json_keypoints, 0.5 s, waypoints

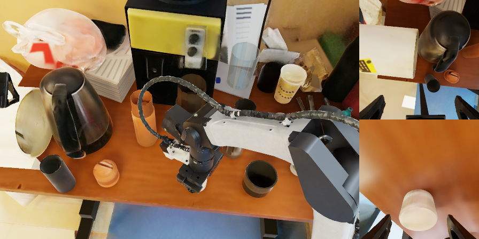R 235 -67 38, -1 -2 -100, 82 -57 0, 75. L 277 351 312, 47 -2 -88, 0 -100 2, 93. Camera -84 -3 735, 59 -2 -81, -1 -100 1
{"right": {"points": [236.7, -64.5, 157.6, 196.3, -39.8, 37.6, 273.9, -94.3, 37.7]}, "left": {"points": [221.0, 353.4, 417.8, 277.3, 294.7, 313.0, 277.4, 407.8, 310.8]}}

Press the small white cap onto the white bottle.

{"right": {"points": [236.9, -64.7, 140.0, 202.9, -41.8, 19.8, 270.9, -89.6, 20.2]}}
